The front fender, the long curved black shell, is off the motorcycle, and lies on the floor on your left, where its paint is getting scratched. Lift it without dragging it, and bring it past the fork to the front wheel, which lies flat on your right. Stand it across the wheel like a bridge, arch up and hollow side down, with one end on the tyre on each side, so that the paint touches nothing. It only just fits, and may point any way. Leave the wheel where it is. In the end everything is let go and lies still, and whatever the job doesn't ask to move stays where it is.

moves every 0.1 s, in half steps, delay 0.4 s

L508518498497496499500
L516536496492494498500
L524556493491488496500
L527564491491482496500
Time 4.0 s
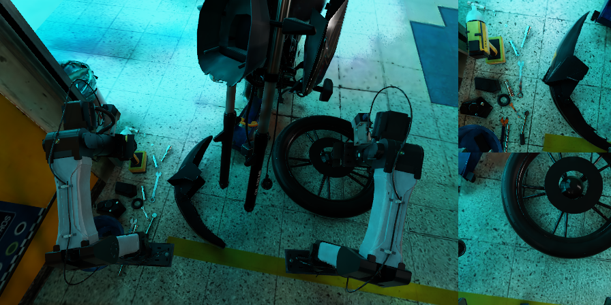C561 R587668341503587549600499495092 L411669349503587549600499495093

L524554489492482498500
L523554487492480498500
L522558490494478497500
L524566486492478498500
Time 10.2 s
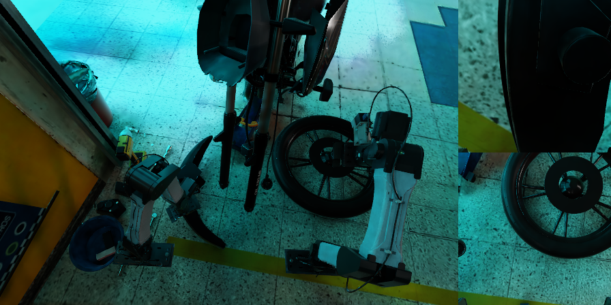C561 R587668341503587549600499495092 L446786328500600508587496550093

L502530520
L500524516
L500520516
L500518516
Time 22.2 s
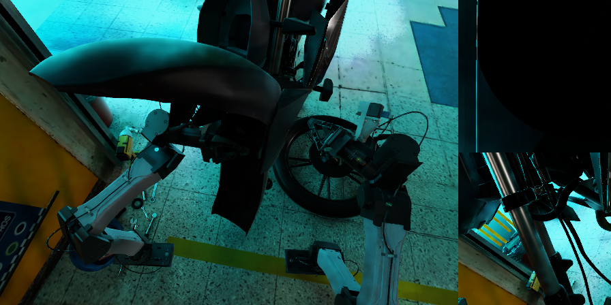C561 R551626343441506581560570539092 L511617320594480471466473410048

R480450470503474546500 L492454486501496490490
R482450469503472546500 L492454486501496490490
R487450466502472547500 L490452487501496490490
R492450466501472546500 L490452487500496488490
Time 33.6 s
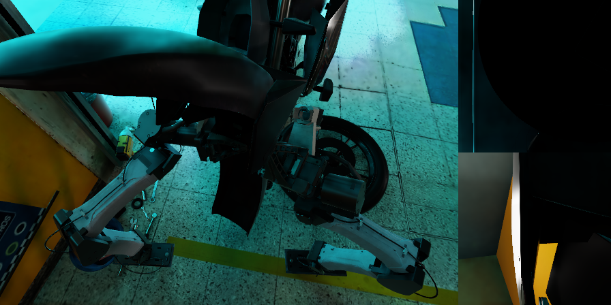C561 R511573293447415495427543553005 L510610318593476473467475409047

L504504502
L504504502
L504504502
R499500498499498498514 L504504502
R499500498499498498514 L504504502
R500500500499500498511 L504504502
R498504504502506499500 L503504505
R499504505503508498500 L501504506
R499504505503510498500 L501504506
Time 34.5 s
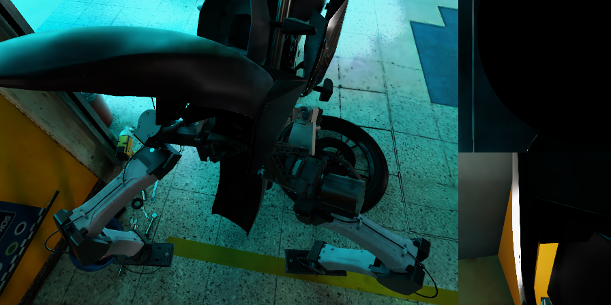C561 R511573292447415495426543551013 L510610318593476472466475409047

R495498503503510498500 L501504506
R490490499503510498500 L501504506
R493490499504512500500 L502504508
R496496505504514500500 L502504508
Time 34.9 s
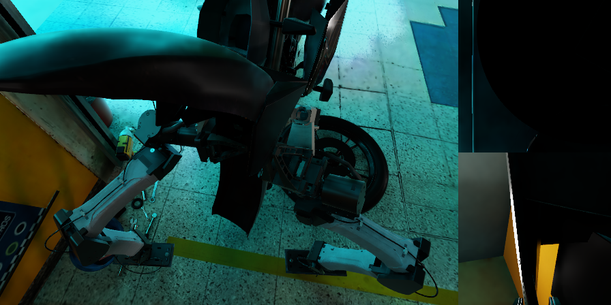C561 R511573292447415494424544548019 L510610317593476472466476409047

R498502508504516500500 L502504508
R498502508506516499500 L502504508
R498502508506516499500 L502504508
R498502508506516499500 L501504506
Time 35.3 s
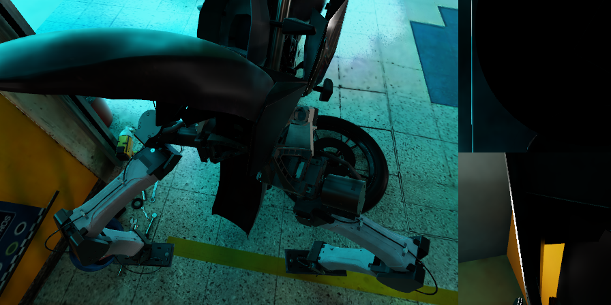C561 R510571290448415493423544546019 L510610317593476472466476409047

R498502508506514499500 L501504506
R498502508506514499500 L501504506
R498502508504514500500 L501504506
R497502511503516498500 L501504506
R497502511503516498500 L501504506
R498502508506514499500 L501504506
R498502508506514499500 L501504506
R498502508506514499500 L501504506
R499502510504516500500 L501502506
R497502511504516500500 L500502504
R497502511503516498500 L502502503
R496502509505514497500 L502502503
R498502508506514499500
R498502508506514499500
R498502508506514499500
R498502508504516500500
R496502509505516497500
R498502508505514497500
R499502507506514499500
R498502508506514499482
R498502508506514499481
R503500498505508501492 L501500495
R506498494507506501493 L502498492
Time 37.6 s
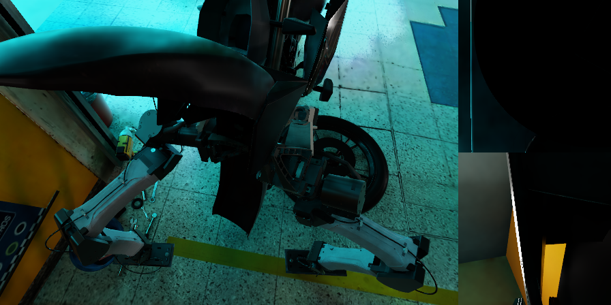C561 R510571290448415494423544546019 L511610318593476472466475409047

R504498495507506501493 L502498492
R506498494507506501493 L502498492
R506498494507506501493 L502498492
R506498494507506501493 L502498492
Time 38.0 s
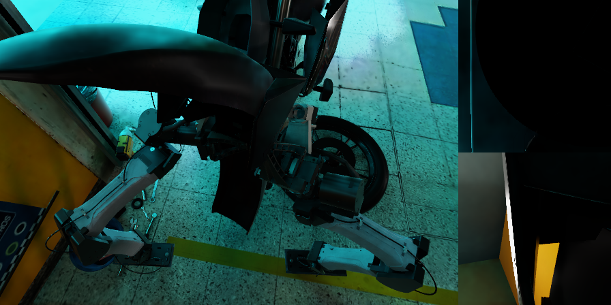C561 R509572292446416497426546549009 L510610319593476474468475409047

R506498494507506501493 L502498492
R506498494507506501493 L502500492
R504498495507506501493 L502498492
R504500495507506501493 L501500493
R504500495505506501493 L501500493
R504500495505506501493 L501500493
R502500496505506501493 L501500493
R502500496505506501493 L501500493
R502500496505506501493 L501500493
R502500496505506501493 L501500493
R515492489508506507493 L501506495499504503540
R526486485510506510493 L504512495498506504540
R537480479512508514493 L503520498499506505537
R559468474515510522493 L501528506500506509509
R568462473514512524493 L487534510502506508500
R575458471516514528493 L471538514505506509500
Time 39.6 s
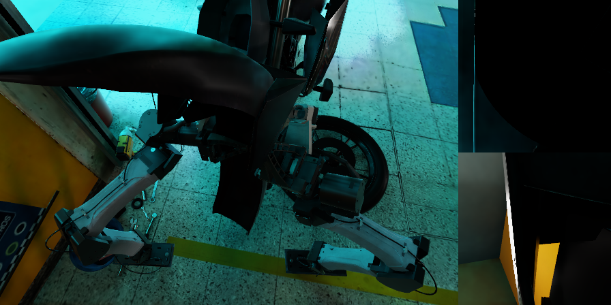C561 R509572292446416496426546549009 L511610319593475473467474409070

R579458478515518526493 L447540516505506509500
R587458483517522525493 L430536515507506508500
R586460486516524523493 L430528503507508508500
R598458486518526527493 L440526495504510511500
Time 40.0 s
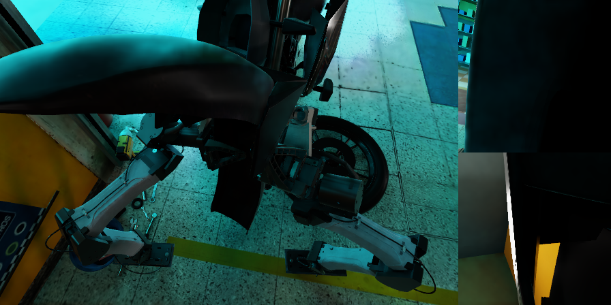C561 R510571290448415492424542549009 L511611319593475473466471410092

R604456480519528529493 L451528495503510514500
R606456476519526529493 L460530498503508514500
R600460473518524527493 L464528497504508511500
R589464475516522523493 L468526495506506510500
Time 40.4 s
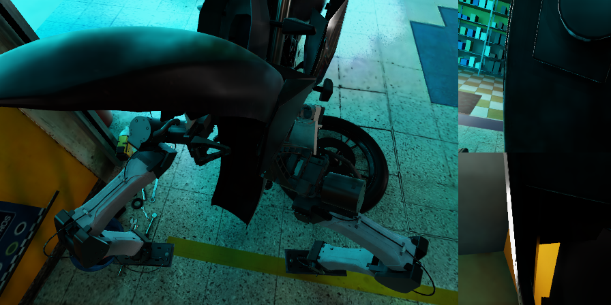C561 R512571291450414491425538554009 L503613323593473474467474409092

R580468475515520522493 L470526501502504512500
R570472477513516518493 L478526501502504512500
R562474476510512517493 L477522499506502510500
R559474474509510516493 L476522502506502510500
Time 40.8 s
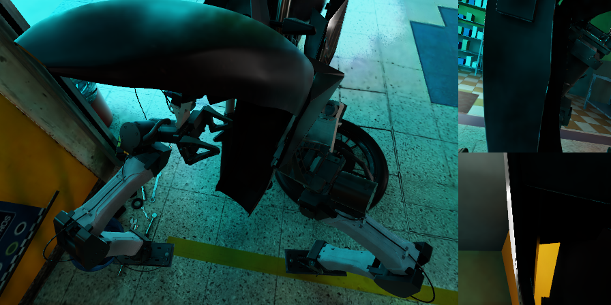C561 R519568292454412490427531561009 L498614323592473472465474410092

R559474474510510517493 L474522503508500509500
R559472474508512518493 L480522505506502510500
R559472474508512518493 L487526505504502511500
R558472476508512518493 L491526505504500511500
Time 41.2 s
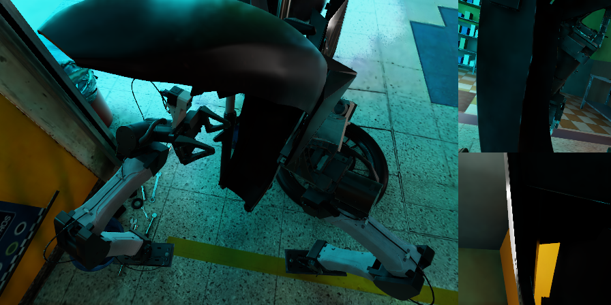C561 R521568292455411489429529564009 L495614323592473472464473411092

R558472476508512518493 L493528508504500511500
R557474475507512517493 L492526507506500510500
R557472475507512517493 L493526508504500511500
R557472475508512518493 L492526507506500510500
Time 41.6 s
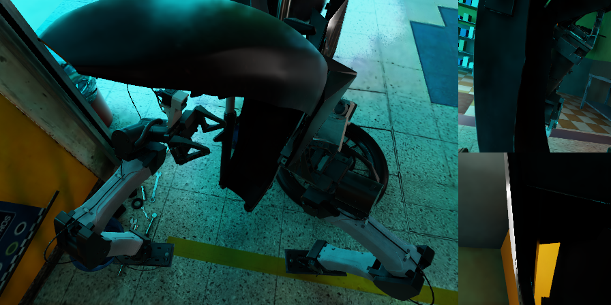C561 R521568292455412489428529564009 L493613322592472471464474411092

R559472474508512518493 L492526507507500512500
R558472476508512518493 L493526508507500512500
R558472476508512518493 L492526507509500511500
R557472475508512518493 L491524508508498509500
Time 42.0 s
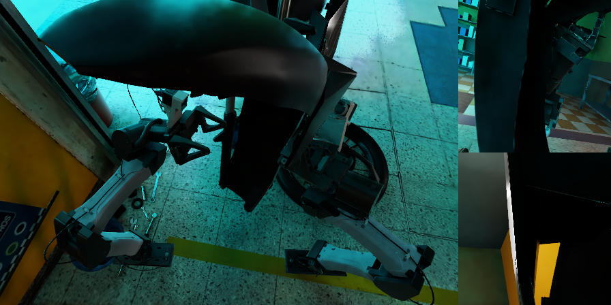C561 R521568292455412489428529564009 L493614322592472471464473411092

R557472475507512517493 L492524509506498510500
R558474476507512517493 L492524509506498510500
R559472474508512518493 L492524507508498509500
R559472474508512518493 L492524507508498509500
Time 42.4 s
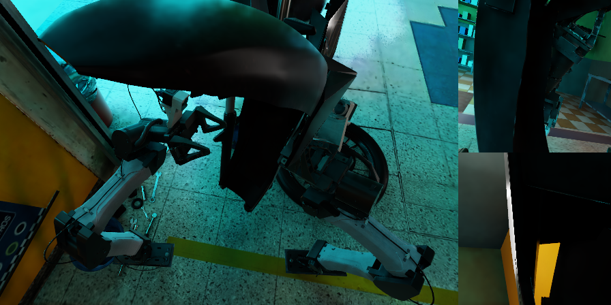C561 R521568292455412489428529564009 L493614322592473471463473411092

R558472476508512518493 L491524508508498509500
R558472476508512518493 L490522506509498508500
R557472475508512518493 L491522508509498508500
R557472475508512518493 L492524507508498509500
R558472476508512518493 L492524507508498509500
R558472476508512518493 L491524505509498508500
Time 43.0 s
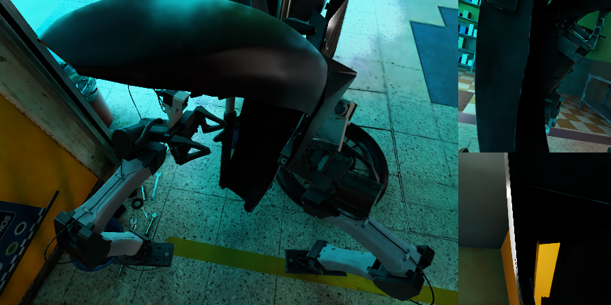C561 R521568292455412489428529564009 L493614323592473471464472411092

R557474475507512517493 L491522505509498508500
R557472475508512518493 L490522506509498508500
R557472475508512518493 L491522505509498508500
R558472476508512518493 L491522505509498508500
R575472474512518521493 L491522505509498508500
R590470472515522526493 L491522505509498508500
R616470469521530532493 L491522505509498508500
R633472463524536535493 L491520505511498507500
R639478465523540536493 L490520503511498507500
R633486470521542532493 L491522505509498508500
R597492480512528525493 L491522505509498508500
R582498499503528521493 L491520505511498507500
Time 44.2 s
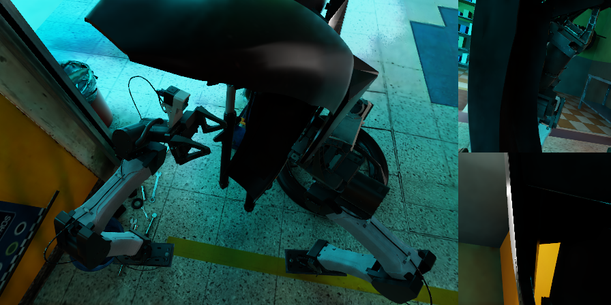C561 R529566292459410487433520571009 L493614323592473471464472411092

R581504514498530522493 L490520503511498507500
R591508526495540524493 L491522505509498508500
R598508523493540525493 L491522505509498508500
R598514515492540526493 L491520505511498507500
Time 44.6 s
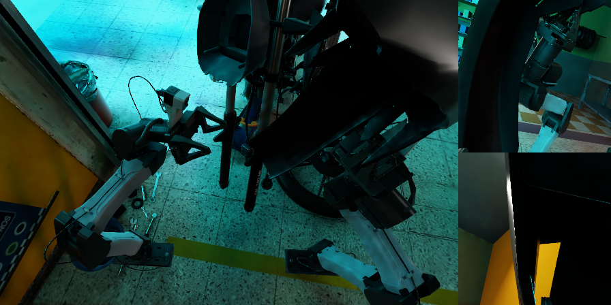C561 R546565289468407481448501585009 L493614323592473471464472411092

R594520508493540525493 L490520503511498507500
R583532504494538522493 L491522505509498508500
R574542504493540520493 L491522505509498508500
R560554505491538517493 L491522505509498508500
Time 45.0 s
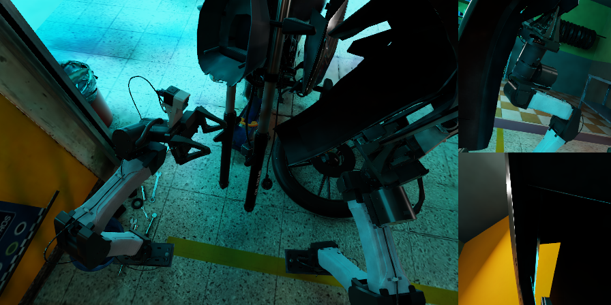C561 R557567297468406493470503595009 L493614323592473471464472411092

R551560501492536514493 L491520505511498507500
R538548490497530511493 L490520503511498507500
R530550483498530508493 L491522505509498508500
R523556480498532504493 L491522505509498508500
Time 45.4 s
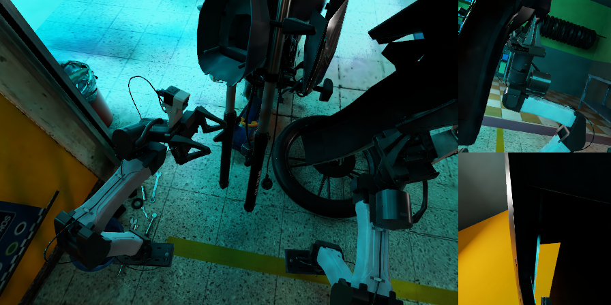C561 R569575305473404510492512599009 L493614323592473471464472411092

R521560481498534501493 L490520503511498507500
R523560487497536499493 L491520505511498507500
R526562492495538499493 L491522505509498508500
R525556491495536499493 L491522505509498508500
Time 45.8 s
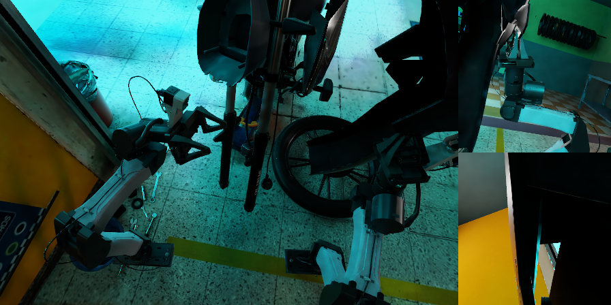C561 R575586311479405525504525597009 L493614323592473471464472411092

R527552494494538494493 L491520505509498508500
R529548498493540492493 L491520505511498507500
R525540495495538491493 L490520503511498507500
R525538500496538489493 L491520505511498507500
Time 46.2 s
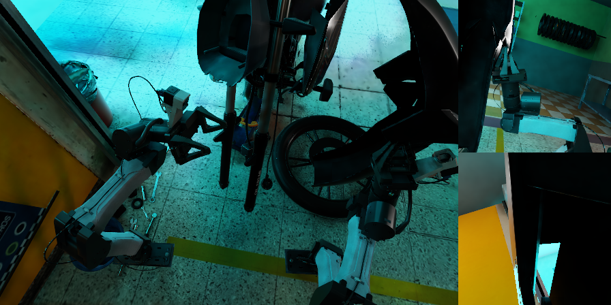C561 R580600315484409538516536592009 L493614323592473471464472411092

R527536507493538483493 L491522505509498508500
R525528507496536484493 L491522505509498508500
R524532514492536482493 L491520505509498508500
R521536520491536475493 L490520503511498507500
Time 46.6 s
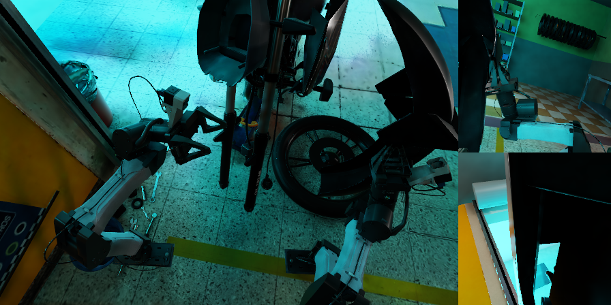C561 R586611321488415551528547584009 L493614323592473471464471411092

R516524512495534475493 L490520503511498507500
R515530519492532470493 L490520503511498507500
R513534523490532466493 L491520505511498507500
R510522513496530468493 L491522505509498508500
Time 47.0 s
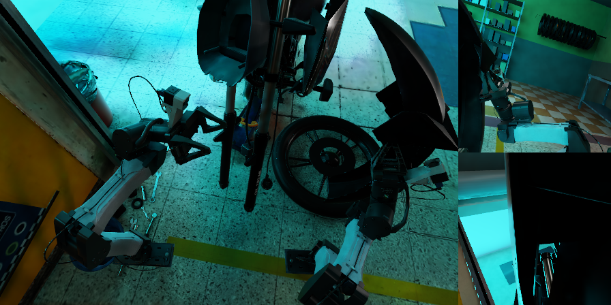C561 R590619327489423562539555574009 L493614323592473471464471411092

R509528516495528464493 L491522505509498508500
R509532520495528459493 L491520505511498507500
R511526515498526464493 L490520503511498507500
R508530514498524460493 L491522505509498508500
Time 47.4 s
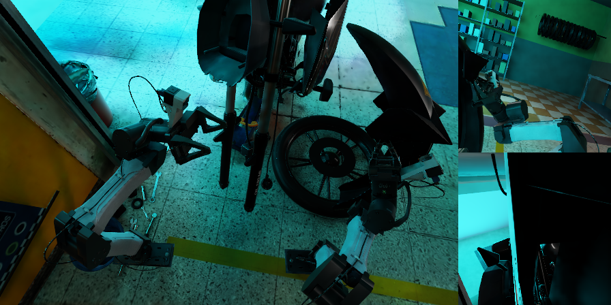C561 R592629335485433573548559564009 L493614323592473471464471411092

R509532516499524457493 L491522505509498508500
R511528515501524458493 L490520503511498507500
R509542520498520455493 L490520503511498507500
R506558527493516451492 L491522505509498508500
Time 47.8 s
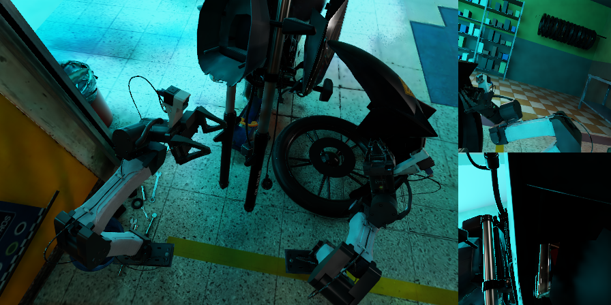C561 R593638342479445581557561556009 L493614323592473471464471411092

R503564526490512450492 L491522505509498508500
R498570524490508450492 L490520503511498507500
R495574524490506450492 L490520503511498507500
R495580524491504448492 L491520505511498507500
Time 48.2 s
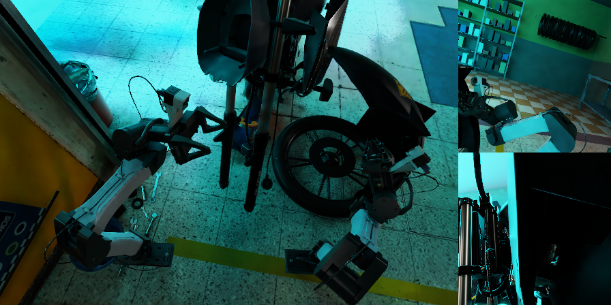C561 R595645347478452585566557549009 L493614323592473471464471411092

R494552513498504455492 L491522505509498508500
R489558513497500454492 L491520505509498508500
R495552515501502453492 L491520505511498507500
R509550520507508452492 L490520503511498507500
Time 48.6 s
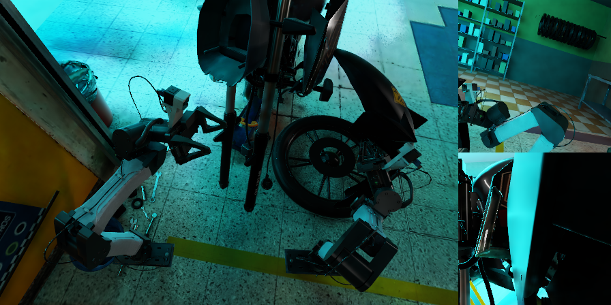C561 R598657353474463589574552543009 L493614323592473471464471411092

R511530515511510459492 L490520503511498507500
R510548522507506459492 L491520505511498507500
R506568527500500459492 L491522505509498508500
R505588534496496456492 L491522505509498508500
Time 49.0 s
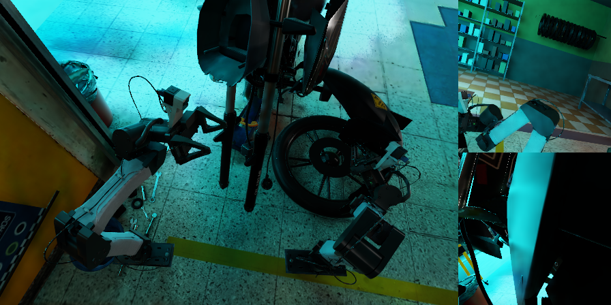C561 R596670357465476591577547542009 L493614323592473471464471411092

R492568518498492460492 L491522505511498507500
R497530520513498454492 L490520503511498507500
R511520528520502450492 L491520505509498508500
R518540543516502452492 L491522505509498508500
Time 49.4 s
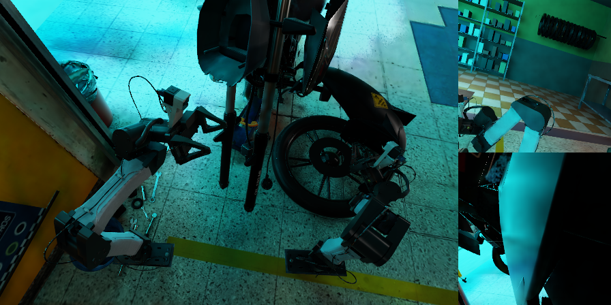C561 R600680362466481592582542539009 L493614323592473471464471411092

R513534534511502466492 L490520503511498507500
R509550536504502475492 L490520503511498507500
R509566543500500479492 L490520503511498507500
R512584553497500479492 L491520505511498507500
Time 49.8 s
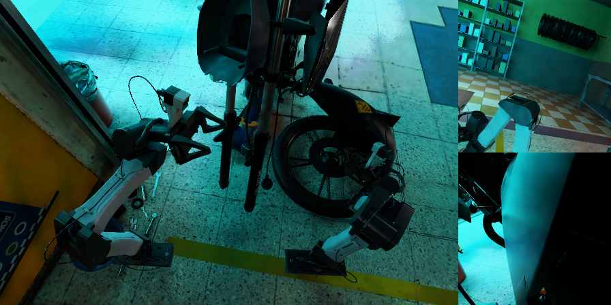C561 R600690365460489591585531542009 L493614323592473471464471411092

R507580537492500486492 L491522505509498508500
R502596536489500485492 L491522505509498508500
R497612539489496481492 L490520503511498507500
R498632549487496477492 L490520503511498507500
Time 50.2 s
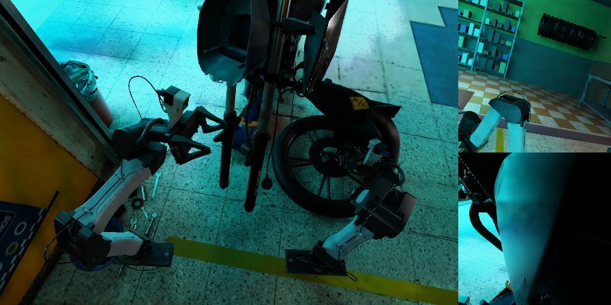C561 R603693372459488590589515543009 L493614323592473471464471411092

R487612533487494482494 L491522505509498508500
R480594534493492479500 L491522505509498508500
R500500500500500500500 L490520503511498507500
R500500500500500500500 L490520503511498507500
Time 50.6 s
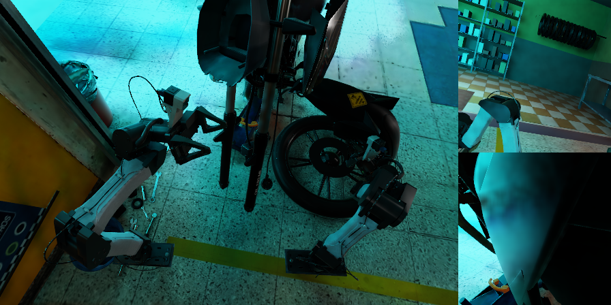C561 R608701379461491592591511540004 L493614323592473471464471411092

R499494498 L491522505509498508500
R502492499 L491522505509498508500
R503492501 L490520503511498507500
R503492501 L495522507514498508500
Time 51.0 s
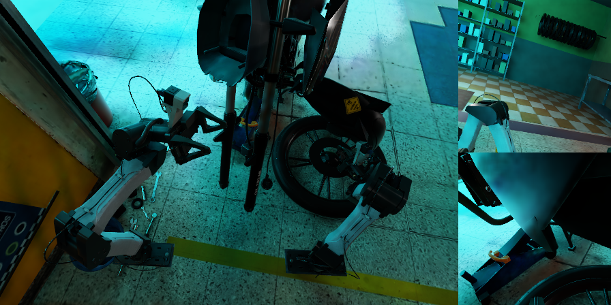C561 R607720381459502591590520539000 L493614323592473471464471411092

R503492501 L501526511516496507500
R503492501 L512530516522492506500
R503492501 L520532519528490505500
R503492501 L525530516539488503500
R503494501 L529526514546486499500
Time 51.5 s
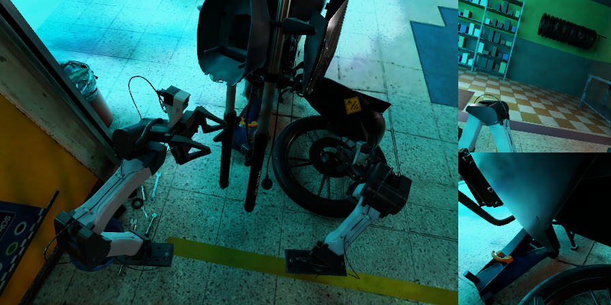C561 R606720381459502591589521540000 L494615323592473471464471411092

R503494501 L530520513554484497500
R503494501 L533514513558482497500
R503494501 L537516516559482499500
R502494499 L540518518562482499500
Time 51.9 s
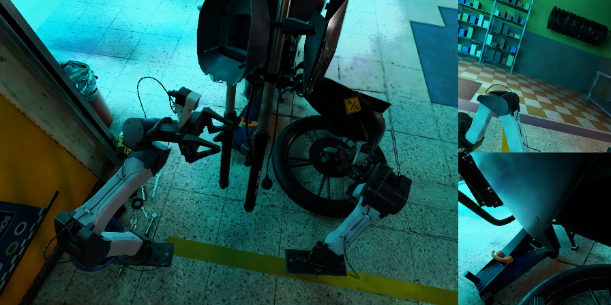C561 R606720381459502591589521540000 L499621327595479475470468410092

R502494499 L545520518564480503500
R502494499 L548520519565478505500
R500494500 L550516520568478507500
R502494499 L551516521569478509500
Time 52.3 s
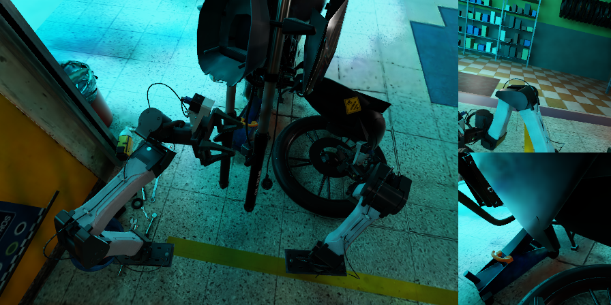C561 R606720381459502591589521540000 L506626329597486480477480405092

R502494499 L551516524569478512500
R500494500 L549516525567478513500
R500494500 L550514527564478516500
R502494499 L547514526563478517500
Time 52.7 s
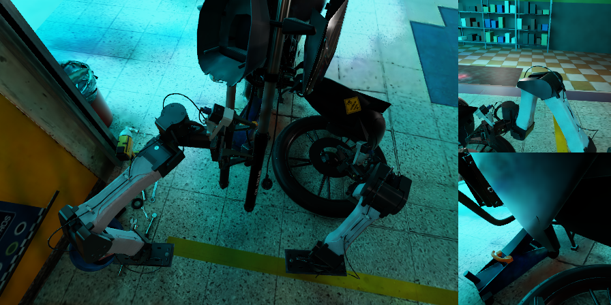C561 R606720381459502591589521540000 L516631331599497488488498401092

R502494499 L546512529561478518500
R502494499 L545514530559480522500
R500494500 L546514532557480523500
R500494500 L546514532555480524500
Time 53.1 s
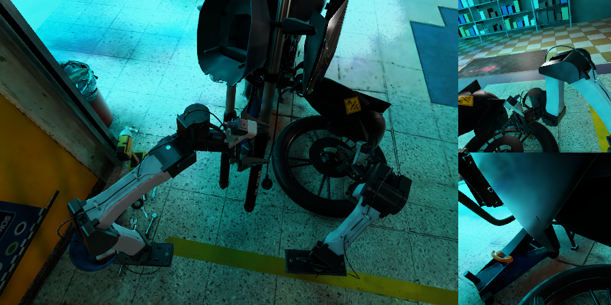C561 R606720381459502591589521540000 L525636333600509499497522402092

R500494500 L544518533553480525500
R500494500 L543518535552480526500
R502494499 L542520538551482529500
R500494500 L541522539549482530500
